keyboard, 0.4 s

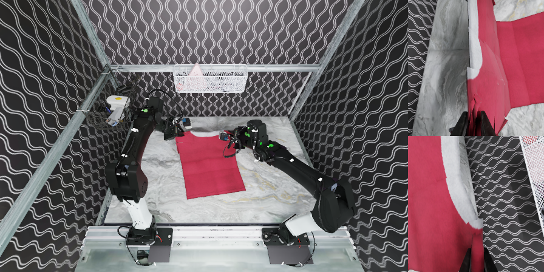R 125 641 527, -51 45 73, 17 -78 61, 11. L -110 641 526, 60 75 28, 8 29 -95, 12. Camera 895, 0 78 62, 100 0 0

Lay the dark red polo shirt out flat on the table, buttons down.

R> a6 f38 w34 k4 q1 x11 L> a5 f38 w34 k1 x12
